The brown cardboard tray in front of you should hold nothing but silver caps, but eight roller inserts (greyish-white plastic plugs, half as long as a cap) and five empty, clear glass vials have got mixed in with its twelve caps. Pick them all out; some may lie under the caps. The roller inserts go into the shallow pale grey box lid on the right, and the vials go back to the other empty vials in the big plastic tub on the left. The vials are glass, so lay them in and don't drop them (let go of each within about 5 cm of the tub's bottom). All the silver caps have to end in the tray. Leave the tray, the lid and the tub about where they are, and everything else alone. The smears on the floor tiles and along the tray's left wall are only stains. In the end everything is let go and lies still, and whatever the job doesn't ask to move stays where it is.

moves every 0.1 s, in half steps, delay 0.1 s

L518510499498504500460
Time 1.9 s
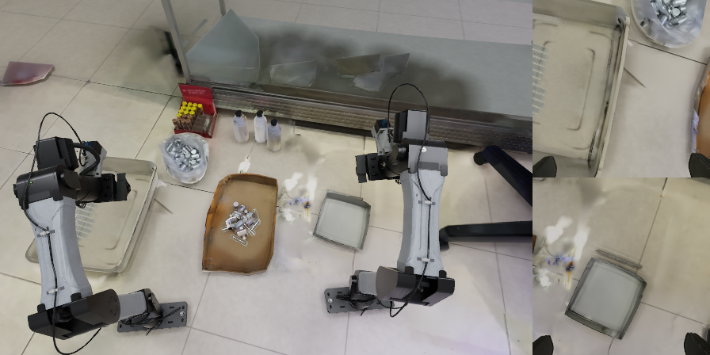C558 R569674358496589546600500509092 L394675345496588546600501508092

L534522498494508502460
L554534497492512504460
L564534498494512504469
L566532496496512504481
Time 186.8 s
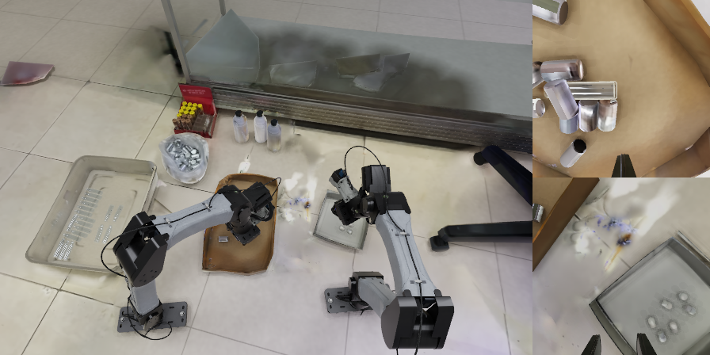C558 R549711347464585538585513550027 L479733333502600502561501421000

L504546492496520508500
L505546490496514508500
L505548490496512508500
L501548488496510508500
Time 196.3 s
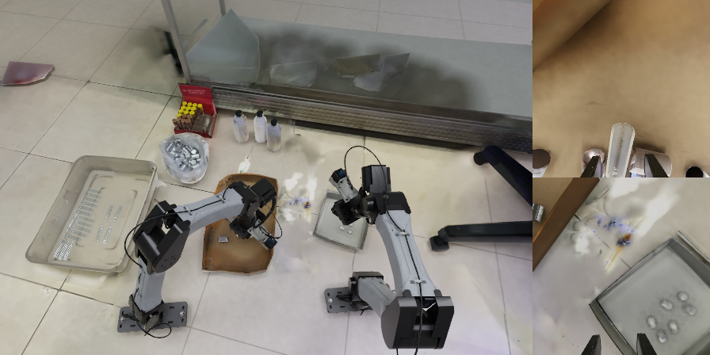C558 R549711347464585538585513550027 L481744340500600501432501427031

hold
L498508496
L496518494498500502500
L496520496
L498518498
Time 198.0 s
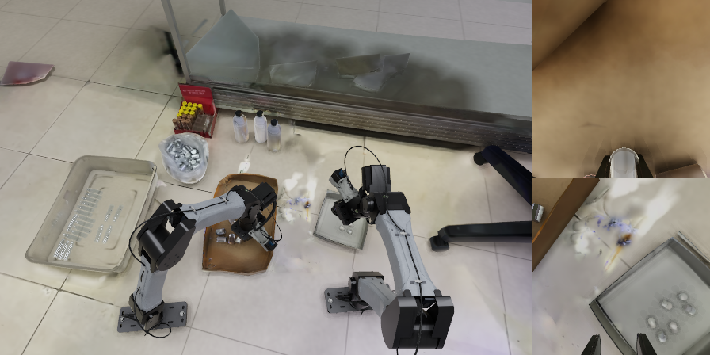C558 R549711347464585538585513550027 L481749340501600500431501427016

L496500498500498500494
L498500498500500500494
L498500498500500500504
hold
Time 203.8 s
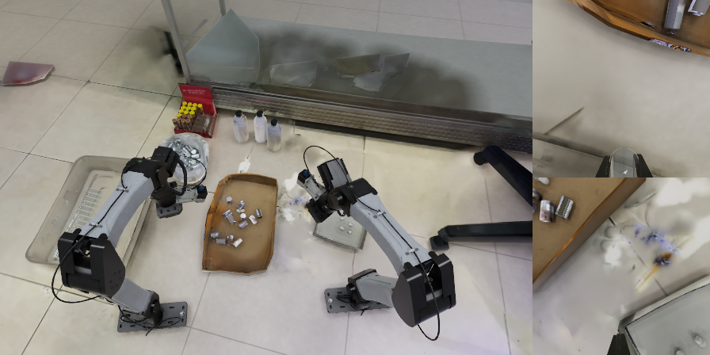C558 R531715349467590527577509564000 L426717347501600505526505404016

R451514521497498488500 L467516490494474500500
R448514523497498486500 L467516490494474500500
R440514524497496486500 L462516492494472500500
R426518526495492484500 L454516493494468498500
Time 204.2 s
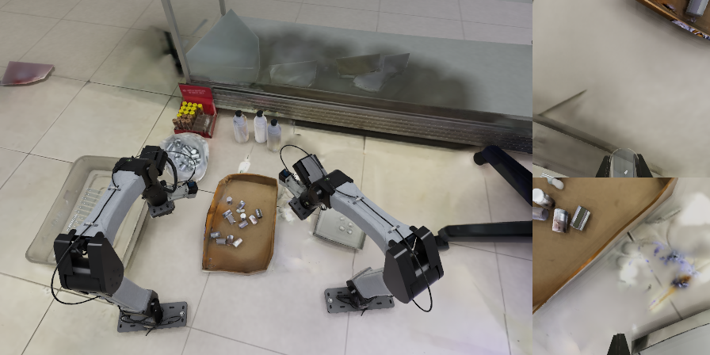C558 R520717351471593522572506569000 L419717348500600505539504408016

R449518519495496486500 L464516494494474498500
R451518519497496486500 L468516494494474498500
R445518521497494484500 L466516498494472498500
R429522522495490482500 L460516502494468498500
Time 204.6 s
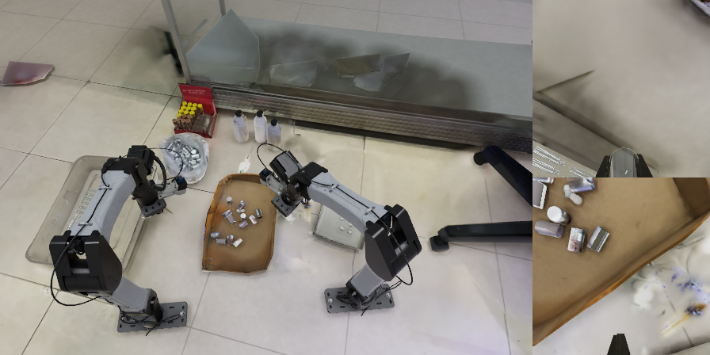C558 R506720354475595517566504575000 L411717349500600505552504415016

R447522517495492486500 L470514502494474498500
R447522519495494486500 L470514504494474498500
R443520521495492484500 L463514508494470498500
R426524524495488484500 L457514509494466498500
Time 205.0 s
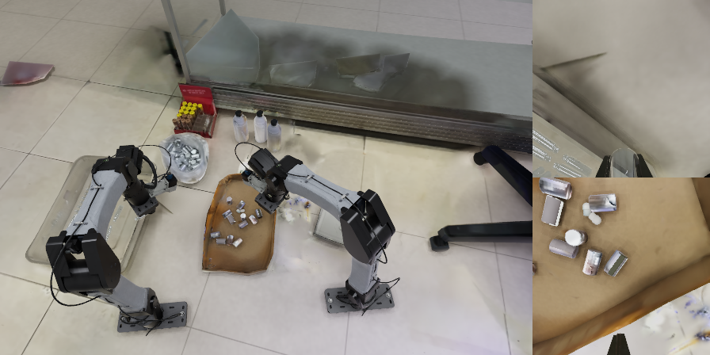C558 R495722357480597511560503580000 L405717349499600505563504423016

R445524517497490486500 L467516508494474498500
R447528517497490486500 L469516508496474498500
R443528519497488484500 L465514510496472498500
R427536522497484482500 L457514511496466498500
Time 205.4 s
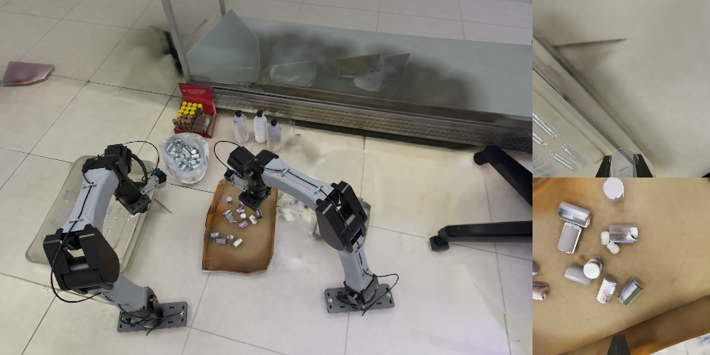C558 R484724359485599507555502583000 L398717350499600505573504432016

R447536515497486484500 L465514510496472496500
R455550515497486484500 L463518510494470496500
R461560518497484484500 L457518511494468496500
R459568520497484484500 L455520511494466496500
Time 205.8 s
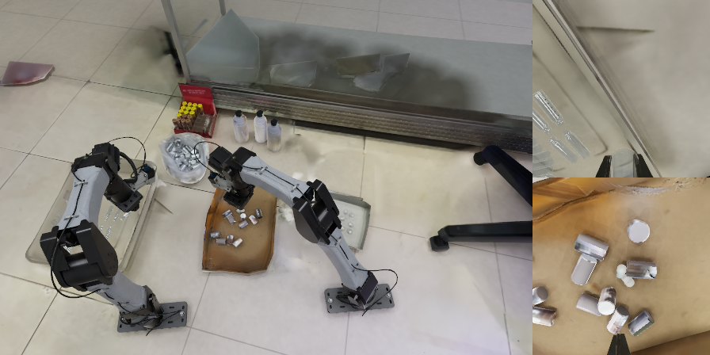C558 R473729361491600503549502587000 L391717352498600505582504444016

R475572511497486484500 L447526511496460496500
R486562507499490488500 L445530513496458496500
R498542506500494492500 L457528509496464496500
R502528506502496494500 L465530514496468496500
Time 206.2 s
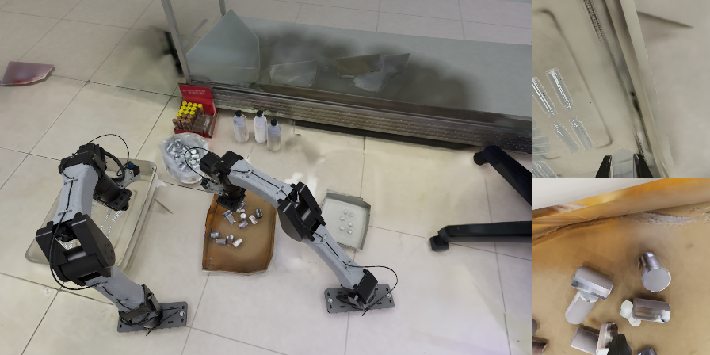C558 R468738362496600500543502590000 L382719353498600503592503460016

R504524506502498494500 L467530516498470496500
R506526504500498494500 L467532516498472498500
R506528502500498494500 L471530512498474498500
R508528502500498492500 L479526513498480498500
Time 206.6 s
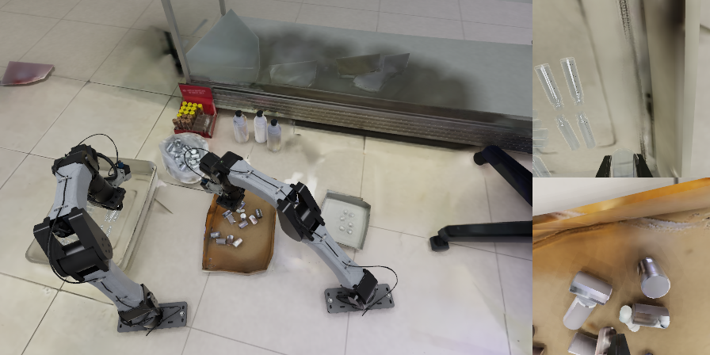C558 R467738363496600501543501590000 L377721354498600503596502471016

R510530499498498492500 L481524513500482498500
R512532499498498492500 L483526511500484498500
R512532499499498490500 L483528509498484498500
R514534497499498490500 L483528509498484496500
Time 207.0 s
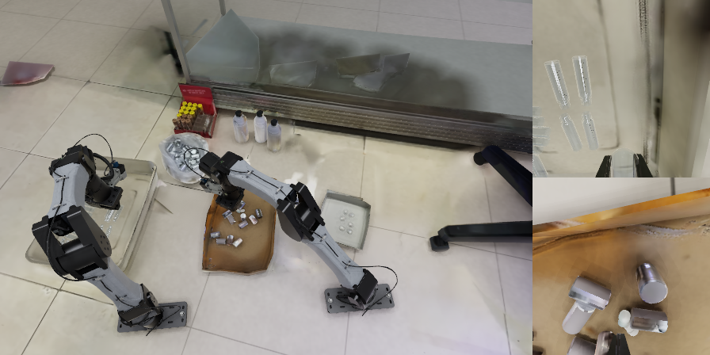C558 R467738363494600502543501590000 L373722355498600503598503480016

R514532497499498490500 L483530509496484496500
R514532497499498490500 L487524509498488498500
R512530497499498490500 L495520510498492498500
R512530497499500490500 L498518508498494498500
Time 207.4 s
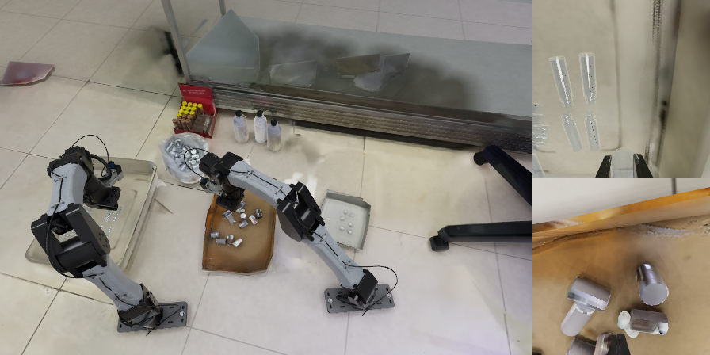C558 R467739363495600502543501590000 L371724355498600502599502485016

R512528497498500492500 L498518508498494498500
R510524497498500494500 L498520508498494498500
R504514498 L498520508
L500516504
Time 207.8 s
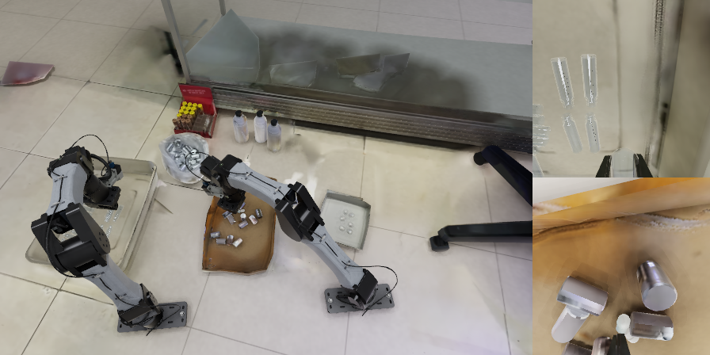C558 R468742363498600501542500591000 L371724355498600503599502486016

L500508502
R498496502
R498496502
R498496502
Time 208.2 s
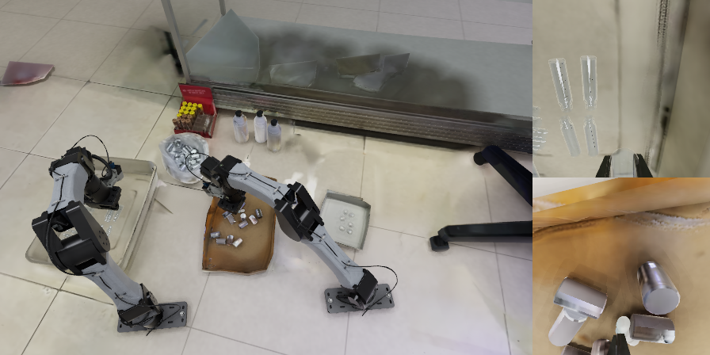C558 R468743363499600501542500591000 L371726356499600502599502488016

R498496502
R498496502
R498496502
R498496502
hold
R498478500500488500500
R500460498500478500500
R511446487502464502500
R521444477502456502500
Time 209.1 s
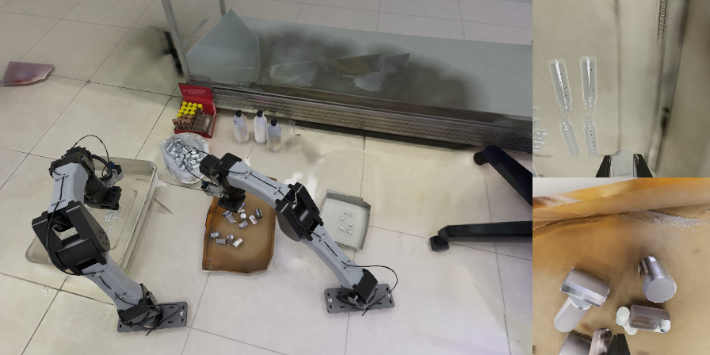C558 R469740363499600500539500592000 L371726356499600502599501488016

R515466481502452500500
R498474496504456504500
R490490501504462504500
R490500505504472504500
